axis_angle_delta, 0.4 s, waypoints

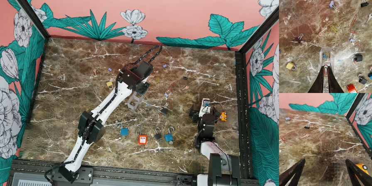R 375 -326 61, 85 -12 -52, -8 -99 11, 97. L 445 3 109, 22 -15 -96, -49 -87 3, 9. Camera 61 -17 1226, 30 2 -95, 8 -100 0

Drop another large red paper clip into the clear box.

right rotation: -0.06 -0.82 -0.57 0.1
left position: 0.3 -0.3 2.6; rotation: -0.47 -0.86 0.20 3.1; gripper: 0.4
